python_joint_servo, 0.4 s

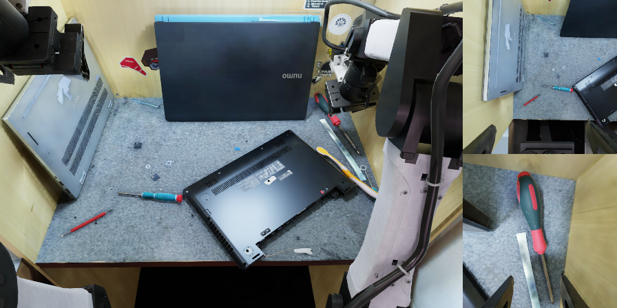R joints -11 119 91 -41 2 -18, 469 -278 71, 36 -9 -93, 10 -99 13, 46. L joints 13 77 99 -86 7 10, 267 226 317, 46 -1 -89, 3 -100 2, 92. Camera -91 -4 574, 65 -2 -76, -2 -100 1
right.servo_j([-0.198, 2.078, 1.581, -0.710, 0.029, -0.323])
right.gripper.move(0.046)
left.servo_j([0.233, 1.339, 1.723, -1.494, 0.119, 0.178])
left.gripper.move(0.092)

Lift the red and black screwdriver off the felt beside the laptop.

right.servo_j([-0.197, 2.125, 1.611, -0.666, 0.030, -0.334])
right.gripper.move(0.044)
